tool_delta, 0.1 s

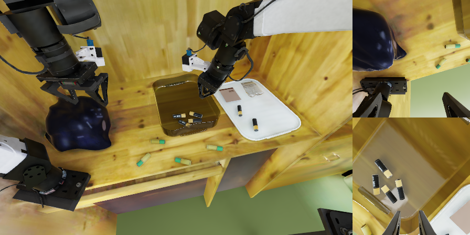R 72 338 400, -30 94 16, 59 5 81, 26. L -241 238 280, 0 100 -1, 98 0 -17, 85. Camera 439, -6 75 66, 100 7 0

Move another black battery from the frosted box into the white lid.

R497484521509493490501 L500500500500500500499
